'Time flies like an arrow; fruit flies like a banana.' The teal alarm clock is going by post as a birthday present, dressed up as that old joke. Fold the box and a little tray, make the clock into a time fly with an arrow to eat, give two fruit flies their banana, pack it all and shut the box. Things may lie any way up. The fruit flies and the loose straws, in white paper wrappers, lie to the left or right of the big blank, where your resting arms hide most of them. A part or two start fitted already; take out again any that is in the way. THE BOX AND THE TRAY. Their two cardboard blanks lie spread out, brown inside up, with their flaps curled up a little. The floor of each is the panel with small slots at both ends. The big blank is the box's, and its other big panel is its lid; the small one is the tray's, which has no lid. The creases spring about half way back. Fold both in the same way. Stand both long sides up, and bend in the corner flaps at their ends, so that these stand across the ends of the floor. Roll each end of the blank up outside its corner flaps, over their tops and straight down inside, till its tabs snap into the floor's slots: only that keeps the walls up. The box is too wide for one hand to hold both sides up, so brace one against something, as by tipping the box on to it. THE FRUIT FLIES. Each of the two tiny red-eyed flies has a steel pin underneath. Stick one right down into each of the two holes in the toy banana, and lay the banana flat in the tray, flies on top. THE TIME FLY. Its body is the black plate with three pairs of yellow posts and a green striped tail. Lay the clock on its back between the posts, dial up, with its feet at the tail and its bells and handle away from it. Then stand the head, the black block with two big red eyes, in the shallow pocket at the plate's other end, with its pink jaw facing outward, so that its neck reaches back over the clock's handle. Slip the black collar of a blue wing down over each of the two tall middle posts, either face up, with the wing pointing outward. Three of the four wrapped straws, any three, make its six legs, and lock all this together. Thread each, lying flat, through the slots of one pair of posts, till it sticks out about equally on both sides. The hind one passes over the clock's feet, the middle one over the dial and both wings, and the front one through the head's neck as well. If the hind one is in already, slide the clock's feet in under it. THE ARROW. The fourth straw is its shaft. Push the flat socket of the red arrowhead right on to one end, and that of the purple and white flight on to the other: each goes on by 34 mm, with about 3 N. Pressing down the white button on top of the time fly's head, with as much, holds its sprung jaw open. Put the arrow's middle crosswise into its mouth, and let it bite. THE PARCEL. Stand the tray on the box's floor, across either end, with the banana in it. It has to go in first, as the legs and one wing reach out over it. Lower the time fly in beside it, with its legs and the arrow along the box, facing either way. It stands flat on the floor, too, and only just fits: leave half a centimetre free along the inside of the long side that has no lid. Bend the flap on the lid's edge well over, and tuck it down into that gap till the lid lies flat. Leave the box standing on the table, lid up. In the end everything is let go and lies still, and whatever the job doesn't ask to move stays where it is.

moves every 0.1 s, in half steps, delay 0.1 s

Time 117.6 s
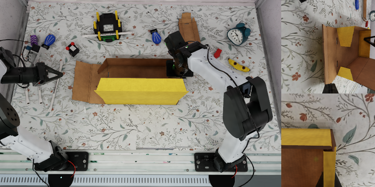C572 R538710341501599515600499499009 L424696335577558527561421495000

R502518501 L512494490492500488500
R502518501 L512496492492500488500
R502518501 L510496491492500488500
R502518501 L510496491490500488500
